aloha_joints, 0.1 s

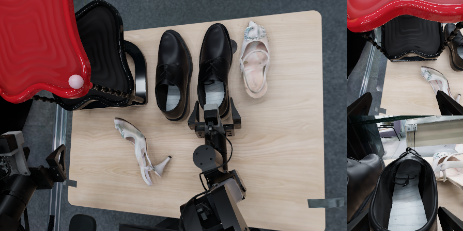R joints 29 118 30 74 22 11, 410 -22 58, 96 11 -24, 8 -99 -11, 91. L joints 37 67 79 -58 17 30, 272 329 309, 70 17 -69, 7 -98 -16, 92. Camera 300 -199 867, 9 34 -94, 3 -94 -34
[0.649, 1.163, 1.386, -1.021, 0.301, 0.520, 1.00, 0.507, 2.057, 0.532, 1.285, 0.378, 0.201, 0.99]

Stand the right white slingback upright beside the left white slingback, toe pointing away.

[0.649, 1.163, 1.386, -1.021, 0.301, 0.520, 1.00, 0.527, 1.992, 0.495, 1.230, 0.419, 0.216, 1.00]
